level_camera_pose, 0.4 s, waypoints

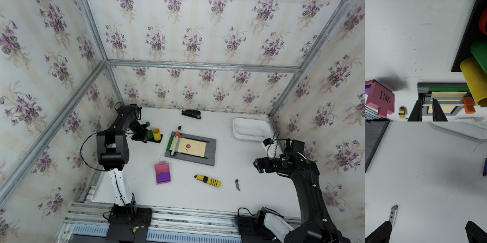R 414 724 352, -9 86 49, 98 0 19, 88. L -206 782 519, 29 95 -4, 17 -1 98, 14. Camera 889, 1 76 65, 100 -1 0
R604681338491586549598500519088 L448696380529595496517499598014

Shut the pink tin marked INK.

R604681338491587549598499519088 L458695370515599499549494587000
